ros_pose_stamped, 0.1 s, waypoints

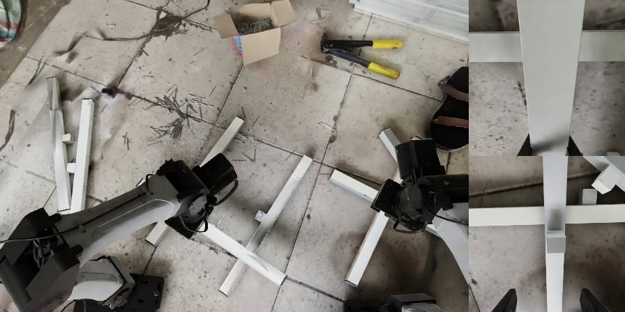R 224 -276 120, 16 -6 -98, -42 -91 -1, 54. L 163 150 71, -2 2 -100, 89 -46 -2, 24. Camera -21 38 921, 38 4 -92, 11 -99 0
right_pose: {position: {x: 0.2243, y: -0.2755, z: 0.1203}, orientation: {x: 0.973, y: -0.215, z: 0.087, w: 0.013}}
right_gripper: {position: 0.0539}
left_pose: {position: {x: 0.1630, y: 0.1496, z: 0.0714}, orientation: {x: -0.854, y: -0.521, z: 0.003, w: 0.011}}
left_gripper: {position: 0.0243}

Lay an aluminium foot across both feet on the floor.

right_pose: {position: {x: 0.2119, y: -0.2761, z: 0.1111}, orientation: {x: 0.977, y: -0.205, z: 0.057, w: 0.017}}
right_gripper: {position: 0.0541}
left_pose: {position: {x: 0.1647, y: 0.1446, z: 0.0724}, orientation: {x: -0.850, y: -0.527, z: 0.001, w: -0.002}}
left_gripper: {position: 0.0000}
